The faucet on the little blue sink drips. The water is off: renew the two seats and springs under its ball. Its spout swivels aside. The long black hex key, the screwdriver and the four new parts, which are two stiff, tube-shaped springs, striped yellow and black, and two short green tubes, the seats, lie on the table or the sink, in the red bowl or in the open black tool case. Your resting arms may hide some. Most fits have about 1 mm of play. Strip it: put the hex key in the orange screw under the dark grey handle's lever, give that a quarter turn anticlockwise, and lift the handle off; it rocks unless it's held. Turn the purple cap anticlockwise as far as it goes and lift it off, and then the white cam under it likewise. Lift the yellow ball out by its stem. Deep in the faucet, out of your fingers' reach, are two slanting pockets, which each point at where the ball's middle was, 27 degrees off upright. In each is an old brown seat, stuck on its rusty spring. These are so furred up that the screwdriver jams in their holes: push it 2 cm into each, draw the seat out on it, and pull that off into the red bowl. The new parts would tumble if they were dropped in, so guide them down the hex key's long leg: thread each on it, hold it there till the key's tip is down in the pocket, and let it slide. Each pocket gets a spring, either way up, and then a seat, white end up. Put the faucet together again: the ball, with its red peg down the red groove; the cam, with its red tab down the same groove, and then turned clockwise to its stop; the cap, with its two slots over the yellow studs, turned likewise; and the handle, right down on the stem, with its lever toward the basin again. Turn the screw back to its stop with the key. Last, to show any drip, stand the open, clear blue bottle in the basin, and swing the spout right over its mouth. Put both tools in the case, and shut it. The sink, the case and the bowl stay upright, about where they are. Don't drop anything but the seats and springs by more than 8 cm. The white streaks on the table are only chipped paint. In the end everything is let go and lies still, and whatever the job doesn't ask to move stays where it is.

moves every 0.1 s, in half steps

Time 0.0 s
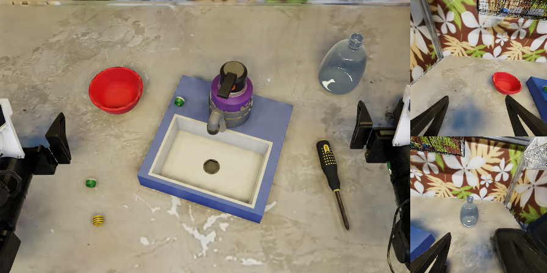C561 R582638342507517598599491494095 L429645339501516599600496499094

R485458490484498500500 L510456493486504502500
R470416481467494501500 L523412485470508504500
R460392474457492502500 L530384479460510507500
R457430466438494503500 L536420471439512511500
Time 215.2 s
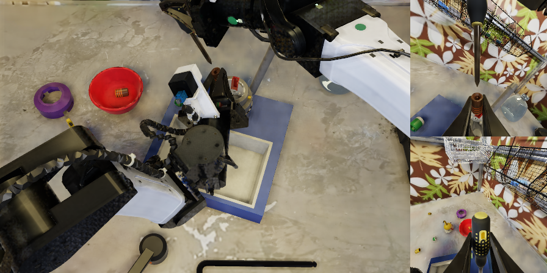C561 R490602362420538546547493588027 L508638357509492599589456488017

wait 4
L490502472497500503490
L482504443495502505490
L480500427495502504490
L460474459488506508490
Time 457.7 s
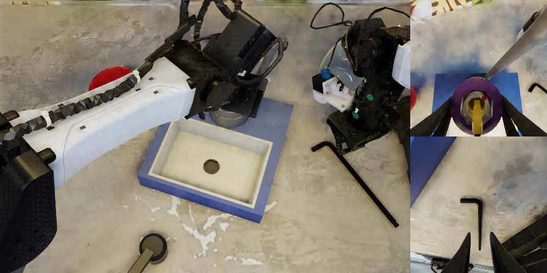C561 R569662332507599490587499549031 L515648355521581554593501463074

L498510501499530502490
L498508501499540502490
L499506498499546502490
L499506498499552502490
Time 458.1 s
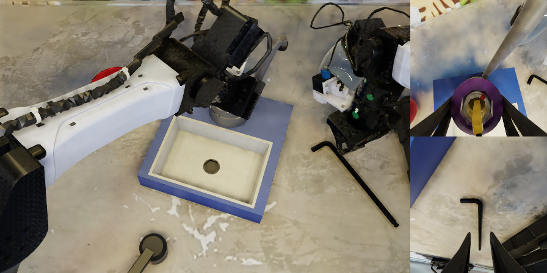C561 R569662332507599490587499549031 L515648355529581550586501449074

L499506498499554502490
L499506498499554502490
L499506498499554502490
L499508498499552502490
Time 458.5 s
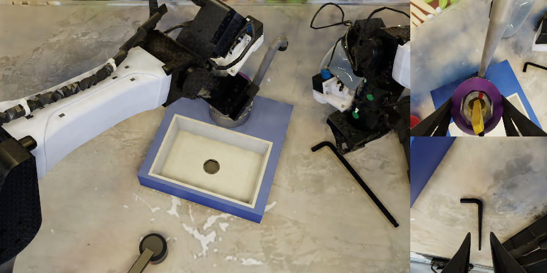C561 R569662332507599490587499549031 L516648355540582541571500430074

L499506498501552502490
L499506498501552504490
L499506498499552504490
L498506499499540504490
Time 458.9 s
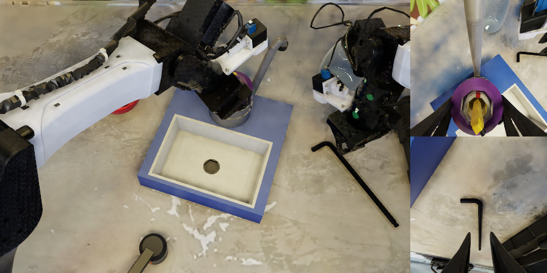C561 R569662332507599490587499549031 L516647355549582531554500416074

L498506499499526502490
L498508501501516502490
L498508501501512504490
L500500500500500500490
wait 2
L499498498
hold
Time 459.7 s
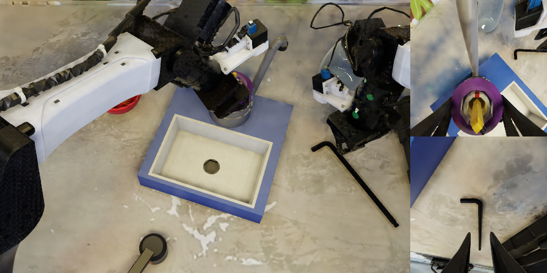C561 R569662332507599490587499549031 L516647355550582529550500414074

R516492475503500503500 L499498498500500500517
R532486452507500504500 L499498498500500500517
R534484449507500504500 L499500498500500500516
R536472451512500505500 L499496498
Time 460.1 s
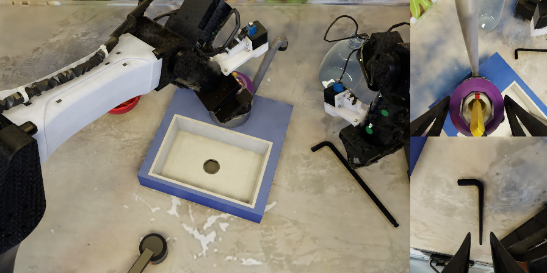C561 R574660325506599491588499547031 L516649355550582528550499414089

R535474453514496506500 L499492498
R526484453510496507500 L500490500
R522496461510496507500 L485466490
R517510470510494507500 L470442481502498501500
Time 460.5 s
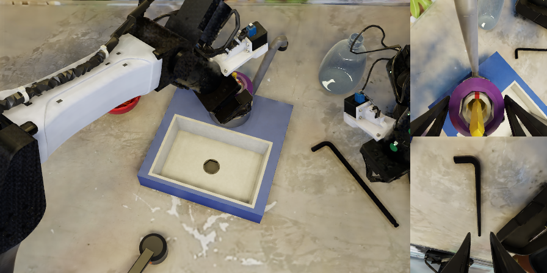C561 R579658317505600495588498547031 L516649354549583528550499414089

R515518471508494506500 L463428477
R508510485506496507500 L458412476
R501500504507496504500 L457410479506496498500
R496498509507496504500 L448430483
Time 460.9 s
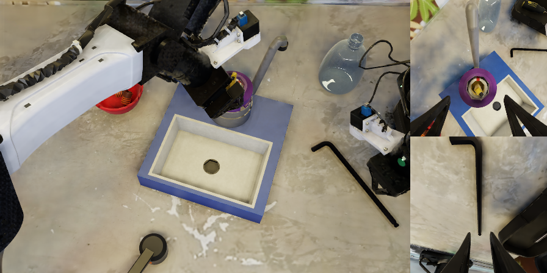C561 R581660313504600496588499548031 L511639352549582530551501414089

R496498507505496505500 L444448484
R495498505505496505500 L445462488
R497498503503498503500 L455464488
L467464484
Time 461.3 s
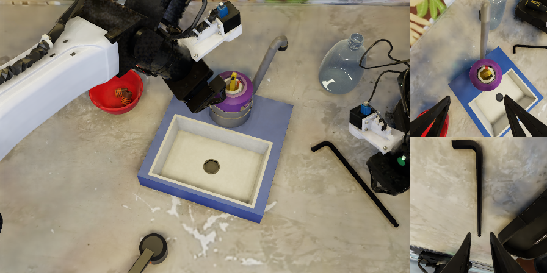C561 R581660314503600497587499549031 L504637353548582531553501415089

L472462483
L475464484
L475464486
L475464486
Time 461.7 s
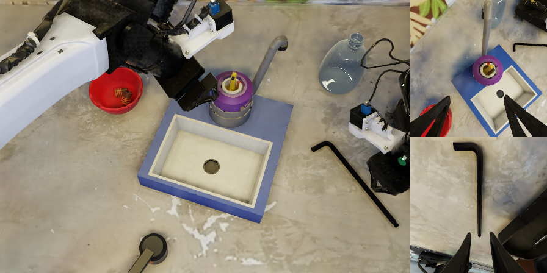C561 R580660314502600498587499549031 L501635353548583530552501415089

L477464486
L481466484
L487470485
L492472486
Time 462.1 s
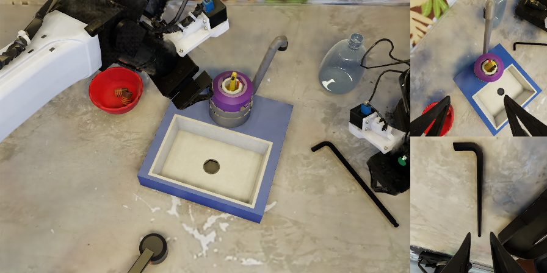C561 R580660314502600498587499549031 L499634353548583530552501415089

L492474486
L492474486
L492472488
L495474489
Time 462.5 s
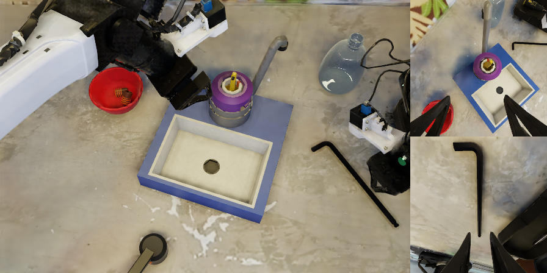C561 R580660314502600498587499549031 L499632351548582530552501415089

L496482495
L499494498
hold
hold
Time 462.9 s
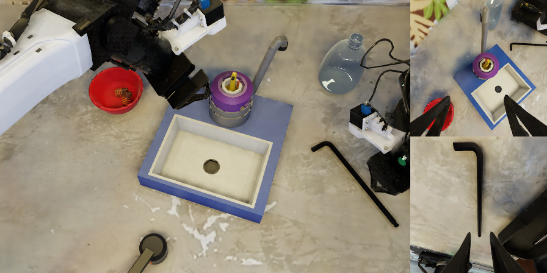C561 R580660314502600498587499549031 L498631351549582530552501414089

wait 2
R496520501
R493536504
R491538507
R494540510
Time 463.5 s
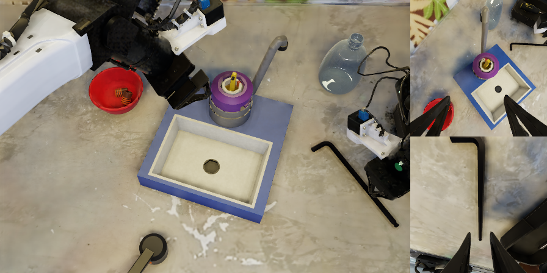C561 R581664313502600497587499549031 L498631350549582530552501414089

R493536512
R493534510
R493526510
R494524510
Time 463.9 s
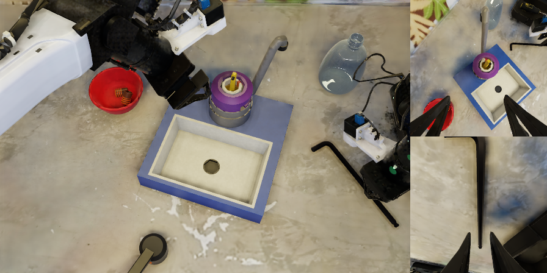C561 R580668314502600498588499548031 L498631350549582530552501414089

R494524508
R495526505
R495528504
R495524504
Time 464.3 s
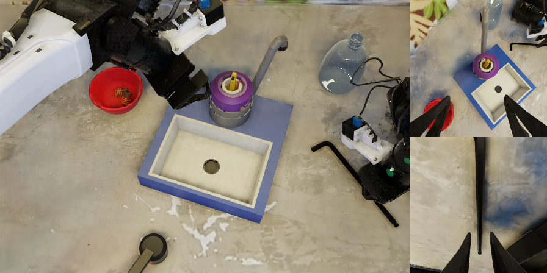C561 R580670314502600498588499548031 L498631351549582530552501414089

R495518504
R493512506
R493510506
R495510504
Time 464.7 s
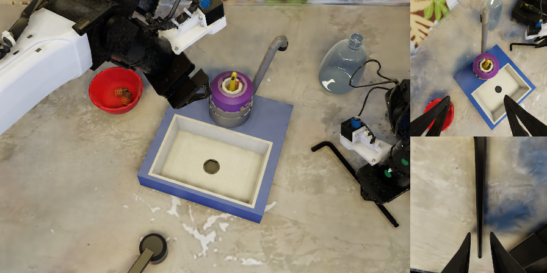C561 R580672314502600498587499548031 L498630351549582530552501414089

R496506501
hold
hold
hold
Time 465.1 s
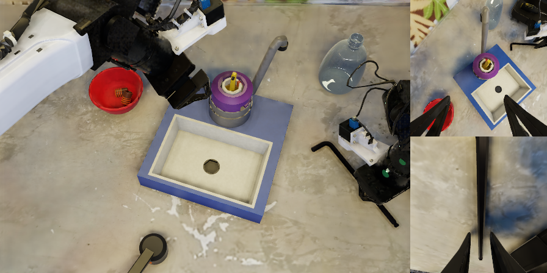C561 R580672314502600498588499548031 L498631351549582530552501414089

hold
hold
R500500500500498500469
R501500502500498500469
R500500500500498500487
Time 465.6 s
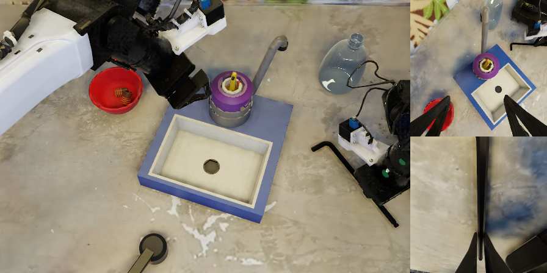C561 R580672314502600498588499548011 L499631351549582530552501414089

R500500500500498500490
R500500500500498500490
R500500500500498500490
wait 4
R498470501 L506486484496494493460
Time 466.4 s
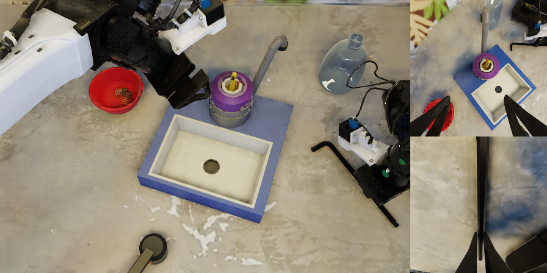C561 R580672314502600498587499549011 L499631351549582530552501415081

R498440501 L513472465492488486460
R498412501 L519460449490484478460
R499420502 L515460450490488480479
R486422494515492502490 L517444435489484474488
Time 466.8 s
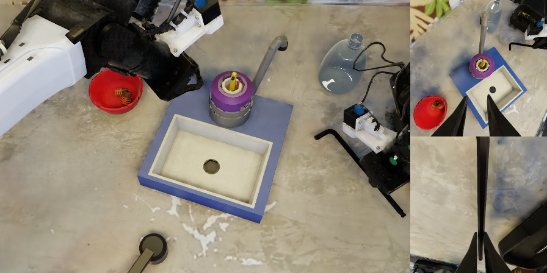C561 R579663316502600500587498549011 L499628347552580531558494419032

R471428485523482502490 L517436425485480469500
R459434486532474504490 L512438409478474465500
R456446489537472504490 L513430405477472461500
R471472493524480504490 L512446432483478469500
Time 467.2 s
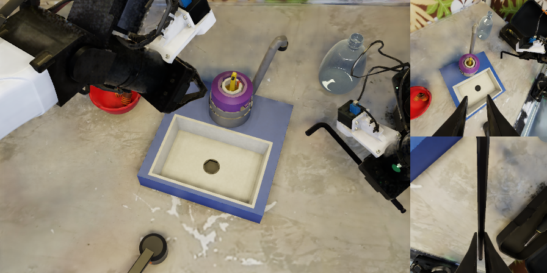C561 R574654314501599514580491559011 L500620336559574532565479427031

R469476500528480505490 L509454435481476470500
R463472508535478505490 L507462436479472470500
R452462507543472507490 L506466417476470467500
R449454512548470508490 L507456413477468461500
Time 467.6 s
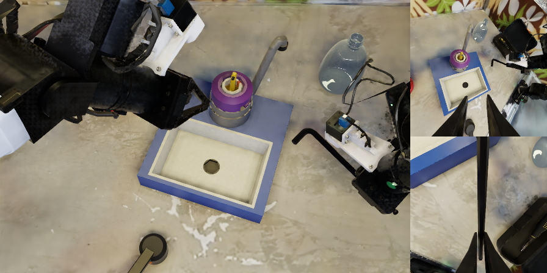C561 R568651312497596528572483568011 L501615326565569532570463438031

R450454516550472509490 L508454415478466458500
R451456518548472509490 L507460421476464459500
R449454518550470509490 L508472423474464459500
R447450519550470509490 L506478426474462459500
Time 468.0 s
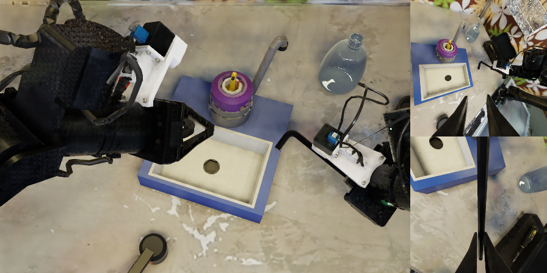C561 R561646311489588545561470574011 L503610311573559535568444454031

R445446519553470510490 L503482429474460459500
R447444519553470510490 L502480431476460459500
R448442521553470510490 L501480435476458459500
R446440521553470510490 L499482436476458459500
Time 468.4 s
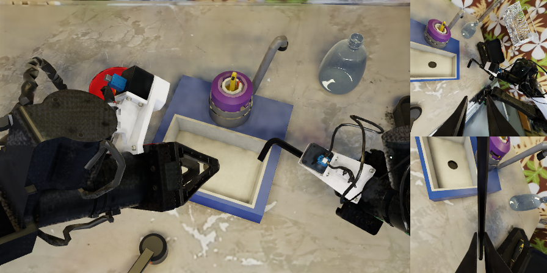C561 R554642311478577559549456575011 L504609297577550539562427471031

R443438520555470512490 L496486464481466470500
R443436518555470512490 L493490491488474480500
R445432517556470514490 L493494510495480489500
R445426517558470513490 L492502508498488494500
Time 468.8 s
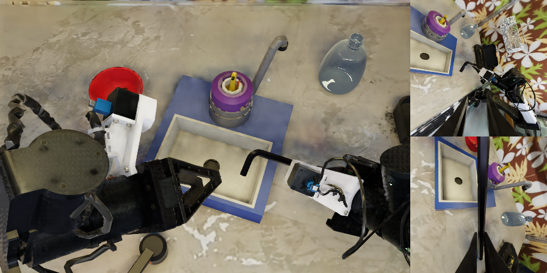C561 R546638311466564569537442572011 L505607293578545544557420482031

R444424515558470515490 L493506506499492496500
R442422514558468515490 L493506504499494498500
R441420512559468517490 L494504500
R441416512559468517490 L496498499
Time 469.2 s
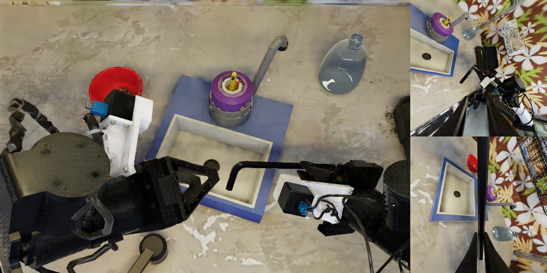C561 R539634311452548574528428564011 L504608294576545546557420484031

R440414508561466516490 L496498499
R441410506561466518490
R441410504561466518490
R442410500561466518490
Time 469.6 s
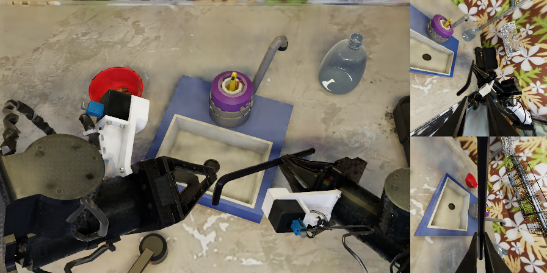C561 R531629311439531573520417552011 L504607294577544547557419484031

R443408497563466518490
R445406495563466518490
R461414494550474517490
R464414491548476518490 L501502498
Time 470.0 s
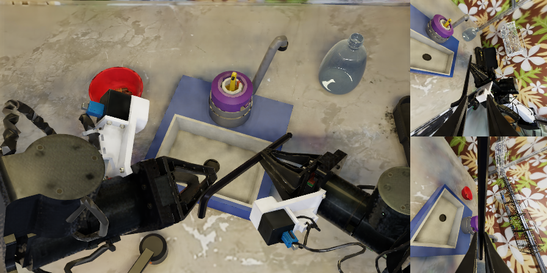C561 R524625311428518567514409539010 L504607294576545547557419484031

R468420490547478518490 L499504498
R470424490544478517490 L499504498499502502500
R478434489538484517490 L499504498
R485438490533486516490
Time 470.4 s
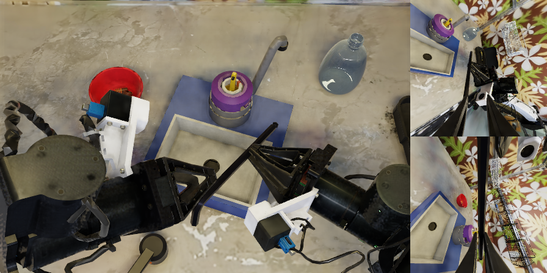C561 R519621311421508561513405529010 L503608294576545546557419484031

R487436491533488516490 L499504498
R486440494531488514490 L499504496499504502500
R488444495530488512490 L499504496
R488442495530488512490 L497506497
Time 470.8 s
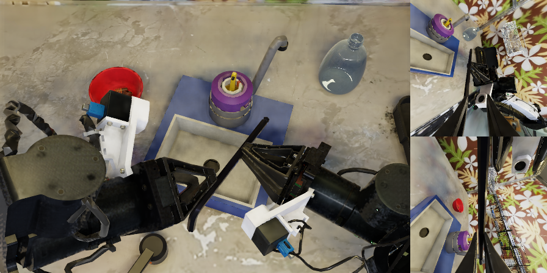C561 R516620310417502556513403522010 L504608294576545546557419484031

R493440496528492513490 L497506497
R497442497525494514490 L498506499
R501442498520498513490 L497506497
R504448499518500514490 L498506499
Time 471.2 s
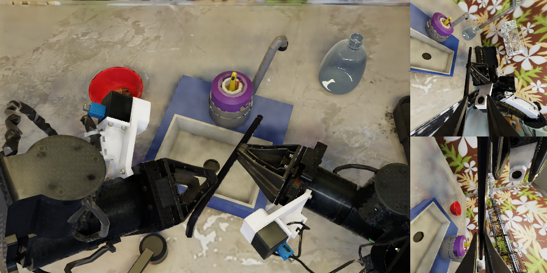C561 R515618309415499553513402518010 L504608294577545546557419484031

R504450501516502512490 L498506499
R505452503516502512490 L498506499
R505460503511502509490 L496504499
R505466503508502508490 L496502501
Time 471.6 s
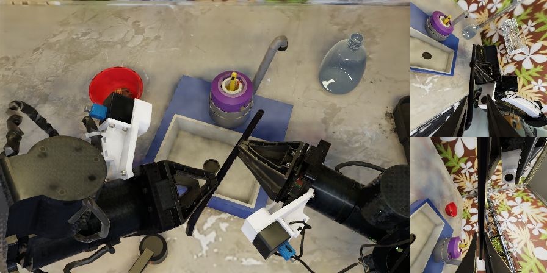C561 R515614309415493552516402513010 L504609293577546545557420483031

R502476501506502507490
R502488501
hold
R501504502
